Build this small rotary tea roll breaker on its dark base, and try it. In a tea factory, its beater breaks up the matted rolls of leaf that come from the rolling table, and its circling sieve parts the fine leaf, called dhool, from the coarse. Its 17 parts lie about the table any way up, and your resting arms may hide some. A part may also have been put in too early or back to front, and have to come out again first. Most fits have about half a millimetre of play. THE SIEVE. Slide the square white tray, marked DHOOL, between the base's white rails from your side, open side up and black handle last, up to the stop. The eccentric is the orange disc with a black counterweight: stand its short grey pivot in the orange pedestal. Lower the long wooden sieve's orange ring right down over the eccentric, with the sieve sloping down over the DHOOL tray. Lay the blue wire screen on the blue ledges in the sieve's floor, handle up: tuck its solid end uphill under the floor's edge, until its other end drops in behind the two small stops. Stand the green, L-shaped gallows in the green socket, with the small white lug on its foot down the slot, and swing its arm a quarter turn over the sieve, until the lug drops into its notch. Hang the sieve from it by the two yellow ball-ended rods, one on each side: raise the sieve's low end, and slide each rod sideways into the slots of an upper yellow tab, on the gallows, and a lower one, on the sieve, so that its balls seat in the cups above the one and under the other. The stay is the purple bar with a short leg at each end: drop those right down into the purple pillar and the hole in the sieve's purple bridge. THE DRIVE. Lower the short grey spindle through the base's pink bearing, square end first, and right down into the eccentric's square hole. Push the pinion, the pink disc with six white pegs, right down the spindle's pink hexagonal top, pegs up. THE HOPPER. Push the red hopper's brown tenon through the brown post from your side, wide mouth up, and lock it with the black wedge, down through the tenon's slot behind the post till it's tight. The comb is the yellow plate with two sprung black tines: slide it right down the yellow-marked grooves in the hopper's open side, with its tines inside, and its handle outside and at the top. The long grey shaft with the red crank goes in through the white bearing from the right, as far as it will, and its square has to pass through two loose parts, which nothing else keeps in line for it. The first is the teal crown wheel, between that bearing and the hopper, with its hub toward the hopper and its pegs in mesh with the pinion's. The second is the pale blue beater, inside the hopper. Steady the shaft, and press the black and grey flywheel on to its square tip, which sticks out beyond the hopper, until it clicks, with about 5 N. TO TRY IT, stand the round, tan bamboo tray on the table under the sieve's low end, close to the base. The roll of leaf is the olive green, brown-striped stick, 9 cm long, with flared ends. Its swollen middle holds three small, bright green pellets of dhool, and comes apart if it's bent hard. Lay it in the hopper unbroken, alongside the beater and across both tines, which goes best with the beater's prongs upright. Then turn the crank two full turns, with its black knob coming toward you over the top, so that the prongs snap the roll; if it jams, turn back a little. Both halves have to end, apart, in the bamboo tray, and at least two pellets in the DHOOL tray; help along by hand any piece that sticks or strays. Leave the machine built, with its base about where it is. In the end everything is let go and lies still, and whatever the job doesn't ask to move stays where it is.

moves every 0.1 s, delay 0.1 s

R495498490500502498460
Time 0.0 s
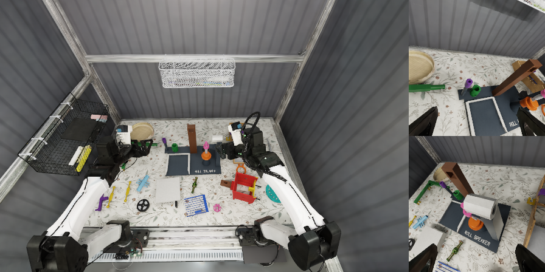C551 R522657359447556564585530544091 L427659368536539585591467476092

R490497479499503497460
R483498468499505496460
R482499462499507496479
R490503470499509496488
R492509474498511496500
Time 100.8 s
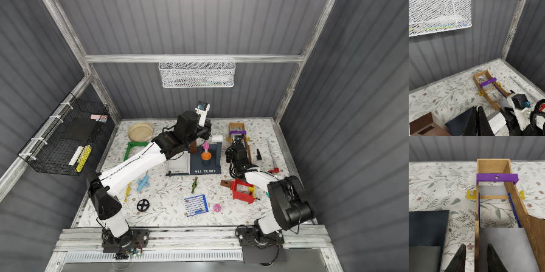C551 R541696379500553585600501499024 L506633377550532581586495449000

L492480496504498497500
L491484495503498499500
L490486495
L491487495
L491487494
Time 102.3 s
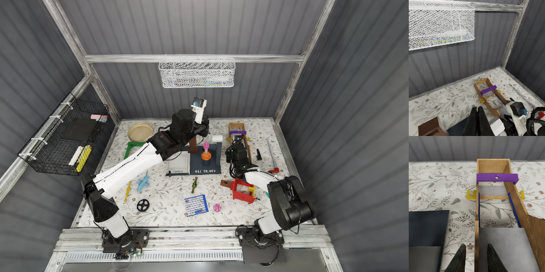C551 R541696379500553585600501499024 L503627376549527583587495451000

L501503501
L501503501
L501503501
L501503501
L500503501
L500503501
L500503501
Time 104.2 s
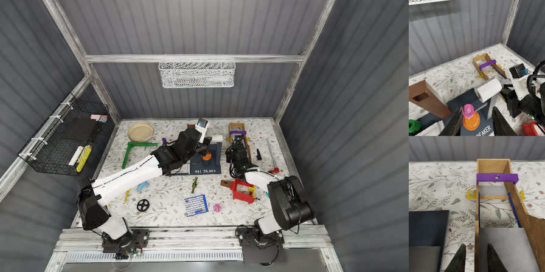C551 R541696379500553585600501499024 L503648364546542578586500449033

L492520492500496497500
L494510493501497496500
L496507499501497496500
L497502505501497495500
L496505507501497496500
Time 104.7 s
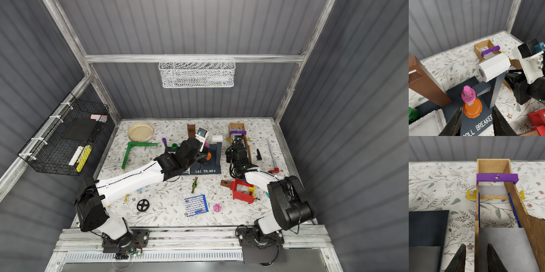C551 R541696379500553585600501499024 L501661361544548576586502450033

L496508507500497497500
L498504507500498497500
L499503509500498497500
L500504511
L500507512499498499500
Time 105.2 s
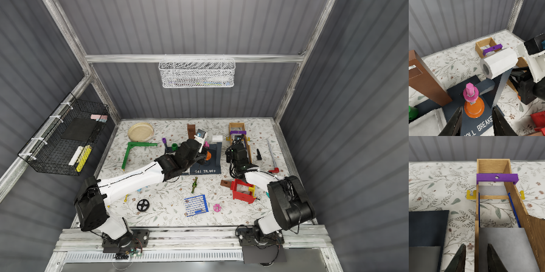C551 R541696379500553585600501499024 L500664363543548577587501451033

L500508511
L501507510499499500500
L501503509
L501502510499499499500
L501500510
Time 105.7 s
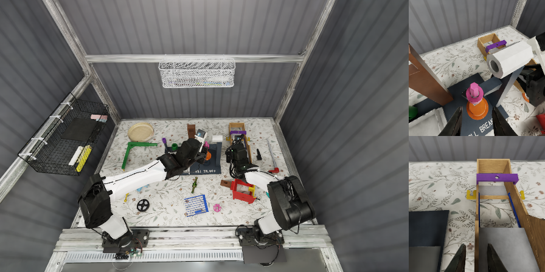C551 R541696379500553585600501499024 L499669365541551576588501452033

L502497508
L503493506
L503491505502500498500
L503490505502499498500
L503490505502499498500
L502491505
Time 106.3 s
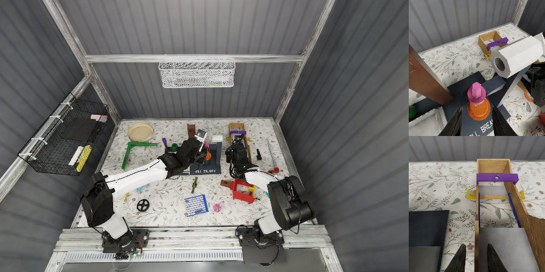C551 R541696379500553585600501499024 L499670367541551575588501452033

L501495503
L500498502
hold
hold
L500498501
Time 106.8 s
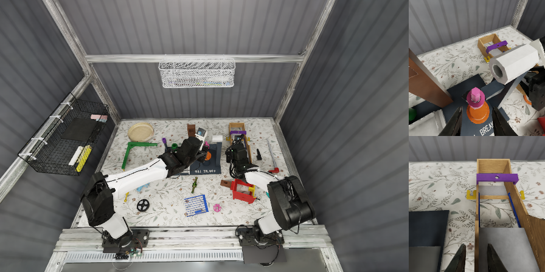C551 R541696379500553585600501499024 L499669367541550576588501452033

hold
hold
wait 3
L502503504
L504506509
L505508512
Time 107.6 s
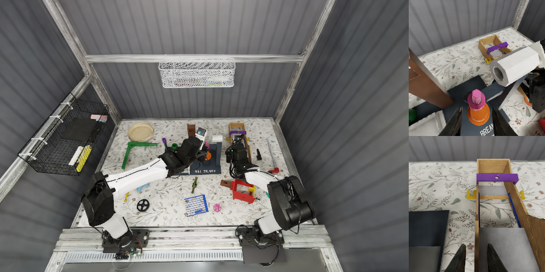C551 R541696379500553585600501499024 L500669368541550576588501453033

L505509512499501500500
L505506509
L505502505
L505501503500503499500
L505503504500503499500
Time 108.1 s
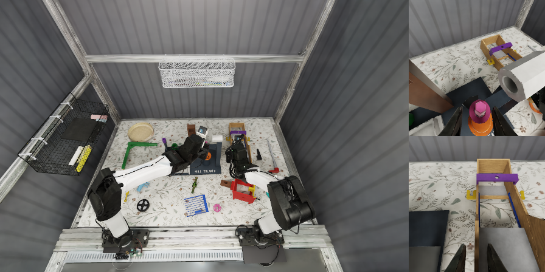C551 R541696379500553585600501499024 L501672373540550577589500454033

L506505505500503500500
L506506506
L505504503500503500500
L504501501
L503499500
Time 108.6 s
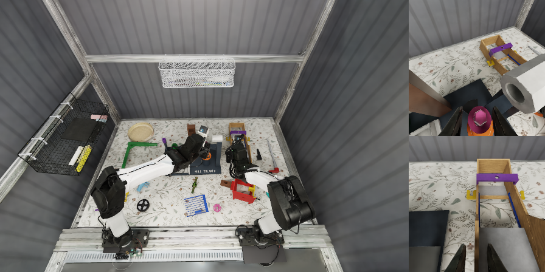C551 R541696379500553585600501499024 L502673375540550577589500454033

L502500499
L502501499
L502501499
L501501499
hold
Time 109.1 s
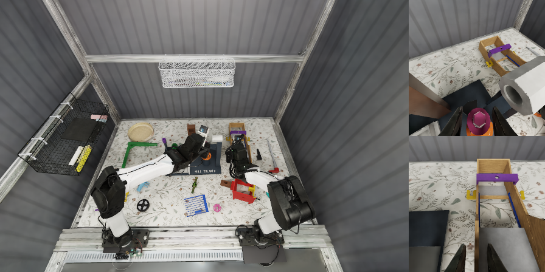C551 R541696379500553585600501499024 L502673375542550576588499453033

L500501499500501501495
L500501499500500501495
L500501499500500501494
L500501499500500500494
L500501499500500500494
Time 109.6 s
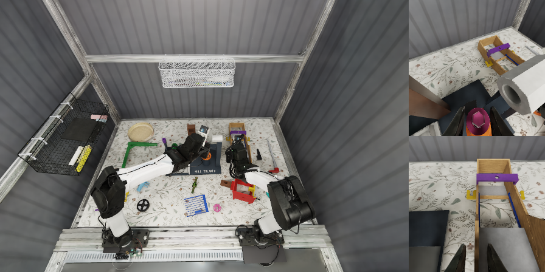C551 R541696379500553585600501499024 L503673375542550576587500451025

L500501499500500500494
L500501499500500500494
L500501499500500500494
L500501500499500500494
L499501500499500500494
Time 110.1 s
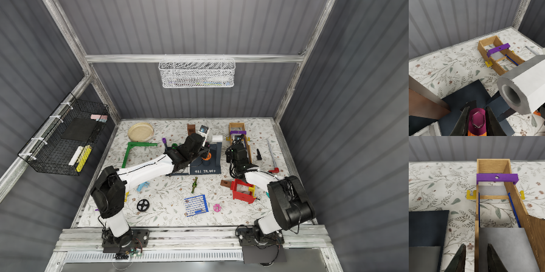C551 R541696379500553585600501499024 L503673375542550576587500451015

L499501500499500500494
L500501499499500500495
L499501499500500501495
L499501500500499501495
L499501500500499501495
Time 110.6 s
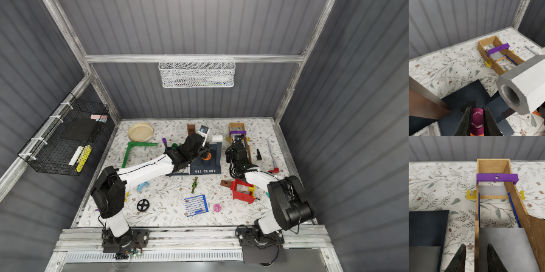C551 R541696379500553585600501499024 L503673375542550576587500451012

L499501500500499501507
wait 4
L498501501
L498501501
L498501501
hold
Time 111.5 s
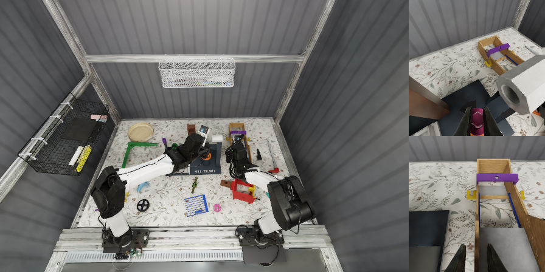C551 R541696379500553585600501499024 L503673375542550576587500451012

L499499500500500500509
L500496500
L500494500
L500492500
L500490500
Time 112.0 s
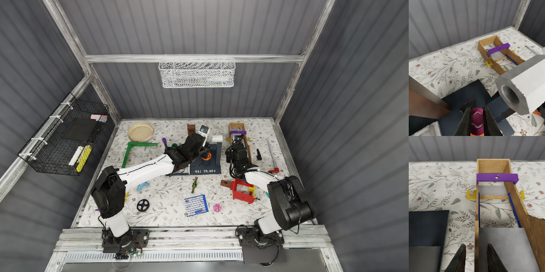C551 R541696379500553585600501499024 L503673375542550576587500451012

L500488500
L500487500
L500486500
L500485500
L500485499
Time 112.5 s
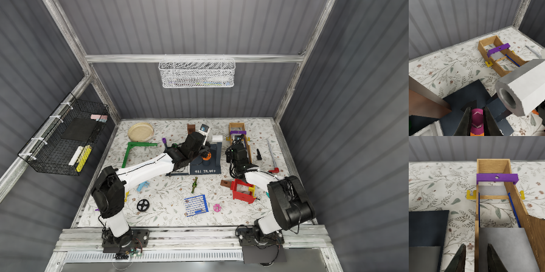C551 R541696379500553585600501499024 L503671375541551575587501452012

L500484500
L500483500
L500482499
L500482499502500497500
L500484499502500497500
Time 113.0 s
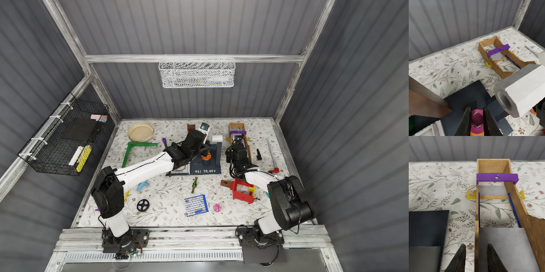C551 R541696379500553585600501499024 L503669375541552575588501452012

L500485499502500497500
L500485500502500497500
L500485500502500497500
L500485500502500497500
L500487499502501497500
L500488499502501497500
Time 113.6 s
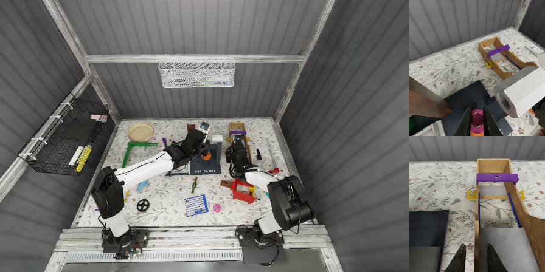C551 R541696379500553585600501499024 L503668375541552575588501452012

L500488499502501497500
L500489499502501497500
L500490500
L501494500
hold
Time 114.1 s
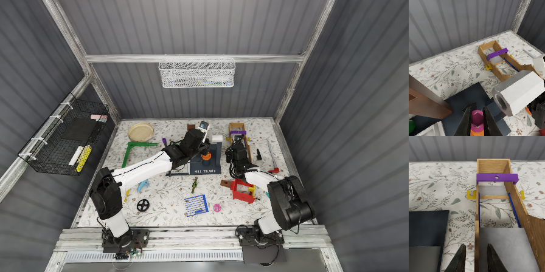C551 R541696379500553585600501499024 L503665374542550576588500452012

L501502501
L501502501
L501502501
L501502501
L501502501
L501502501
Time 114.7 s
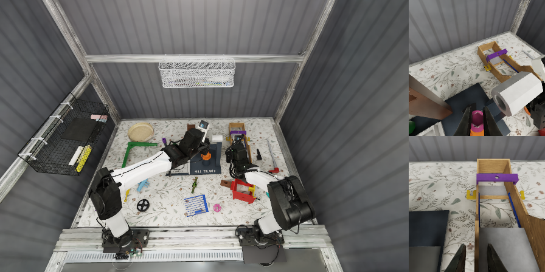C551 R541696379500553585600501499024 L503665374542550576587499451012

L501502501
L501502501
L501502500
L501500500
L501497500
L501494500
L501492500
L501489500
L501487500
L501485500
L501486500
L500486500
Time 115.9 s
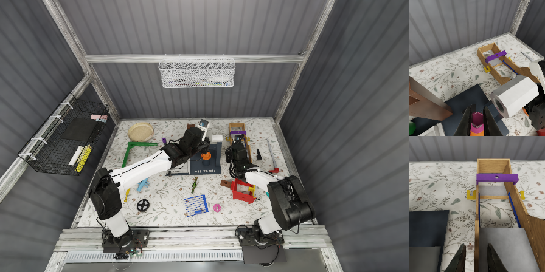C551 R541696379500553585600501499024 L503662375543549576587499451012

L500487499
L500490499
L500493499
L500496498
L500497498
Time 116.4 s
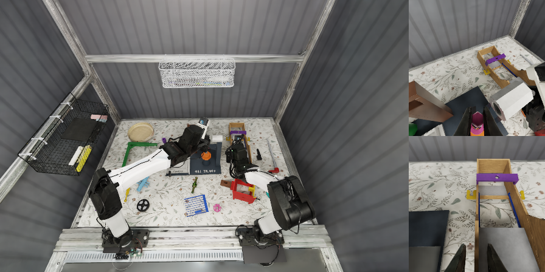C551 R541696379500553585600501499024 L503660375543548576587499451012

L500497498
L500497498
L500498498
L500501498
L500503498
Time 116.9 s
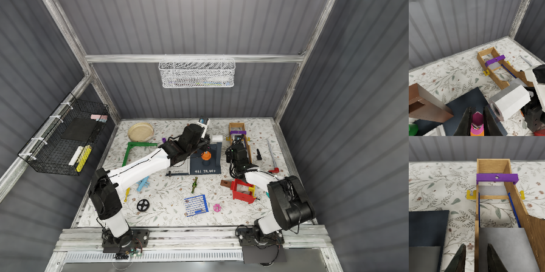C551 R541696379500553585600501499024 L503658375543548576587499451012

L500504498
L499504499
L499503500
L499503500
L500502499
L500502499
L499502500
R500506509 L499498500499500501490
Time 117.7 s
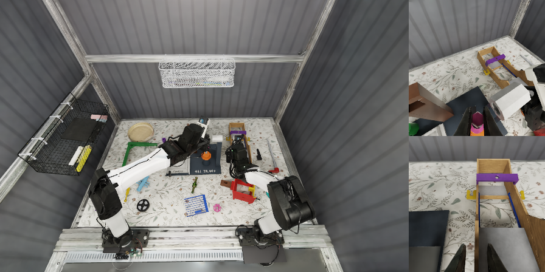C551 R541696379500553585600501499024 L503658375543549576587499451012

R499511518500501500500 L499494500
R499515526 L500491499
R498510530 L500492499
R498503529504500501500 L500494499
R497496522505499501500
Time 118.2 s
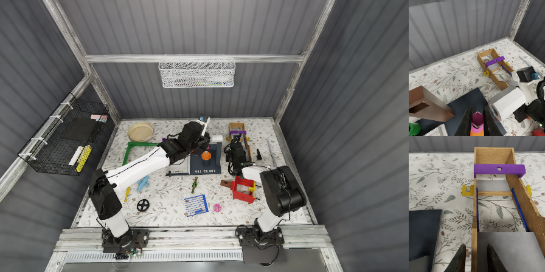C551 R542704386503557582600499497024 L503654375543549576587499451012

R496493514504499501500 L500497500
R497493508503499501500 L500494500
R497495507 L501495500
R497496506 L502494500
R497496506 L502496501
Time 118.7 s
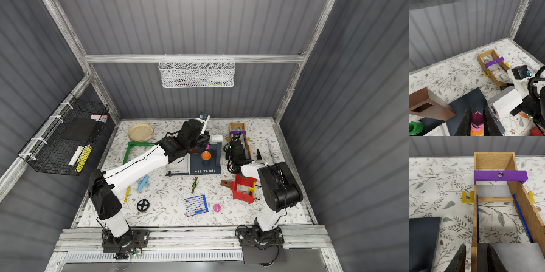C551 R541704388503555583600500497024 L502651374543549576587499451012

R498496505 L502495501
R499497503 L502495502
R499498502 L502496502
L502497502
L503500502
